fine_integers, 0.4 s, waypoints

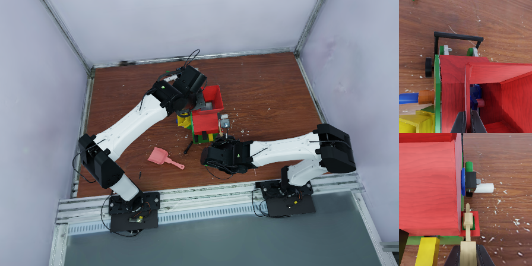R 192 -60 136, 85 2 -53, 2 -100 -2, 14. L 290 29 246, 51 -27 -82, 2 -95 32, 3. Camera -199 45 936, 46 -2 -89, -9 -100 -2
19151,-6012,13564,-27253,-83,-15180,1372,28950,2926,24562,27278,1472,7444,334

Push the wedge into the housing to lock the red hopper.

19812,-6292,14433,-26885,353,-15945,730,28638,2658,24653,27220,1279,7332,0
